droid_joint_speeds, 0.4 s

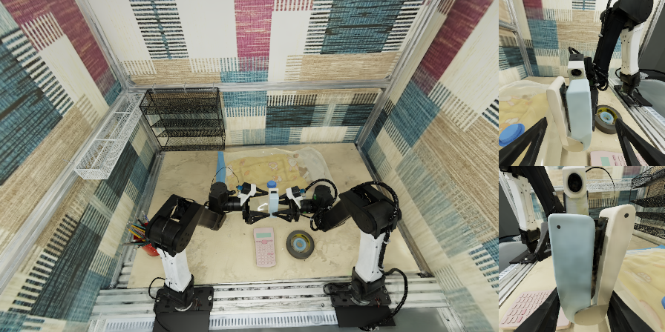R joints 20 113 33 75 -69 0, 288 -33 123, 2 100 -3, 100 -3 -9, 55. L joints -25 106 38 65 67 1, 283 6 163, -2 -100 -2, -100 2 5, 93. Camera -122 65 874, 64 0 -77, -3 -100 -2

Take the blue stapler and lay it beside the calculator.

[0.00, -0.02, 0.00, -0.05, 0.00, -0.02, 0.49, -0.07, 0.03, 0.05, -0.02, -0.07, 0.01, 0.00]
